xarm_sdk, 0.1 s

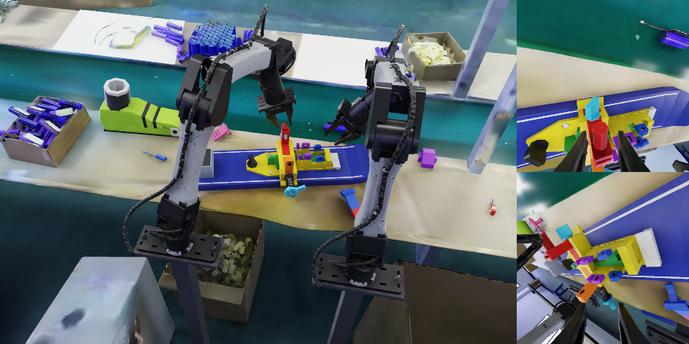R 321 -119 133, -8 57 -81, -26 -80 -54, 34. L 383 21 105, 3 -28 -96, 25 -93 28, 33. Camera -579 -89 970, 66 12 -74, 19 -98 0
right.set_servo_cartesian([320.6, -119.4, 132.9, -146.5, 12.3, -9.8])
right.set_gripper_position(310)
left.set_servo_cartesian([383.1, 20.7, 105.1, 163.7, 2.7, 14.4])
left.set_gripper_position(301)

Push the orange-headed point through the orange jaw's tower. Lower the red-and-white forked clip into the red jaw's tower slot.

right.set_servo_cartesian([305.1, -187.5, 118.0, -152.9, 5.9, -10.3])
right.set_gripper_position(316)
left.set_servo_cartesian([374.0, 47.8, 120.4, 165.4, 3.9, 12.8])
left.set_gripper_position(305)
